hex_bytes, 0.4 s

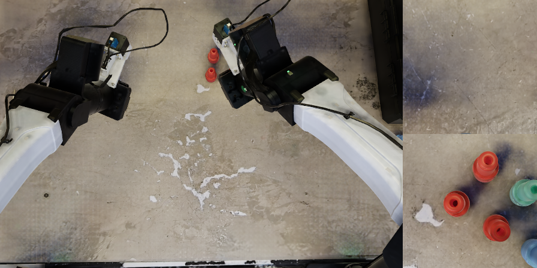R 73 657 256, -24 89 38, 85 0 53, 40. L -167 676 238, 18 89 42, 92 0 -40, 25. Camera 752, 1 98 21, 100 -1 0

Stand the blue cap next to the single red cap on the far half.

6539376D47318C28D792A99EA2E8DC7AC7F989CD83
